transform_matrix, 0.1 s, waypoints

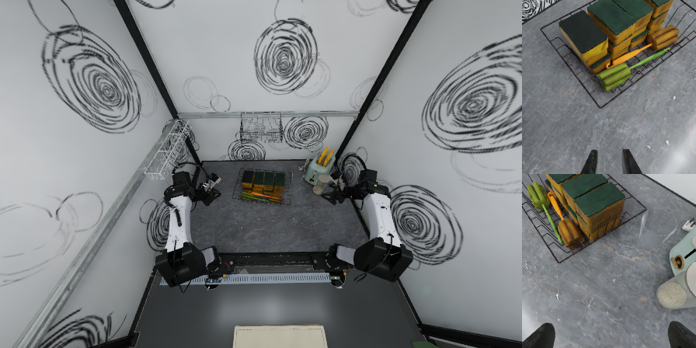R 287 -288 246, 53 54 -65, 71 -70 -1, 85. L 282 283 242, 51 -52 -68, -72 -69 -1, 19. Camera -129 65 889, 64 -1 -77, -2 -100 0
right matrix: 0.461 0.712 0.530 0.287 0.459 -0.702 0.544 -0.288 0.759 -0.008 -0.650 0.246; gripper: 0.085
left matrix: 0.464 -0.723 0.511 0.282 -0.500 -0.690 -0.523 0.283 0.731 -0.013 -0.682 0.242; gripper: 0.019

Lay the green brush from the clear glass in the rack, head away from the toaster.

right matrix: 0.467 0.706 0.533 0.286 0.448 -0.708 0.545 -0.288 0.763 -0.016 -0.647 0.245
left matrix: 0.453 -0.711 0.538 0.285 -0.469 -0.703 -0.534 0.286 0.758 -0.010 -0.652 0.243
